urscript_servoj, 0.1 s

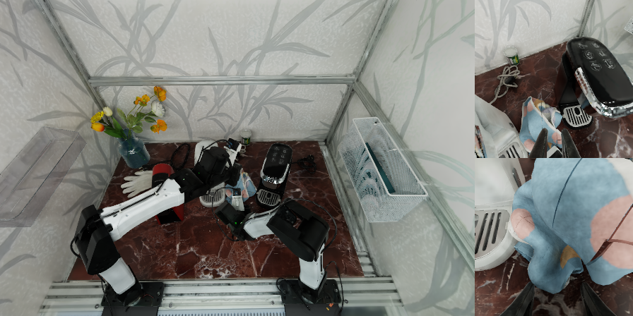R joints 52 107 45 8 36 38, 319 -60 28, 75 1 -66, 3 -100 2, 45. L joints -47 98 86 -19 -10 -12, 362 -61 275, 68 -52 -52, -57 -82 9, 15. Camera -120 -58 903, 64 0 -77, -1 -100 -1
servoj([0.9050, 1.8716, 0.7928, 0.1413, 0.6255, 0.6591]) # right
rq_move(137) # right
servoj([-0.8265, 1.7160, 1.4987, -0.3337, -0.1665, -0.2013]) # left
rq_move(216) # left

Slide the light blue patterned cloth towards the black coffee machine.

servoj([0.8136, 1.9429, 0.8289, 0.3026, 0.6169, 0.5393]) # right
servoj([-0.8539, 1.8614, 1.6615, -0.2748, -0.1150, -0.1163]) # left
rq_move(227) # left
